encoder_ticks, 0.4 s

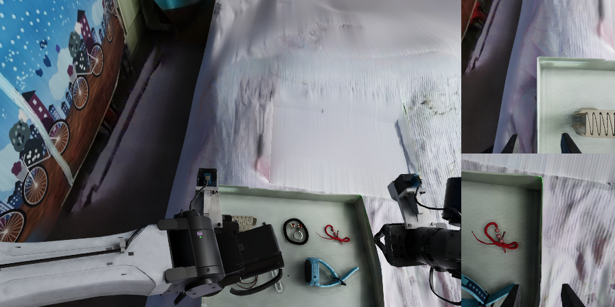R joints -10 64 44 -49 -13 -18, 244 -314 95, 38 16 -91, 20 -98 -9, 37. L joints -69 101 76 -58 -41 -72, 229 30 128, 65 15 -74, 12 -99 -9, 37. Camera 18 -39 698, 54 6 -84, 11 -99 0
1932,2777,2549,1488,1902,1843,37,1262,3196,2918,1385,1579,1234,37

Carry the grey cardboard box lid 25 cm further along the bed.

1927,2765,2508,1517,1900,1839,36,1227,3201,2889,1385,1575,1187,36
